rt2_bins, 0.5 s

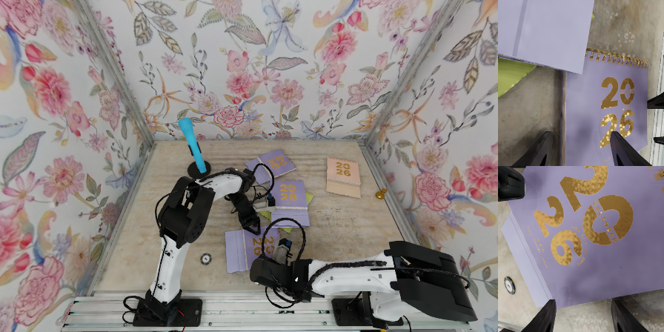R 123 17 27, 40 36 -84, -36 -78 -51, 52. L 265 29 28, -42 -45 -79, -84 -13 53, 54. Camera -61 60 798, 64 0 -77, 0 -100 0

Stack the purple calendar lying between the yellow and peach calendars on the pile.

0 141 131 134 132 115 121 114 103 131 130 133 148 127 107
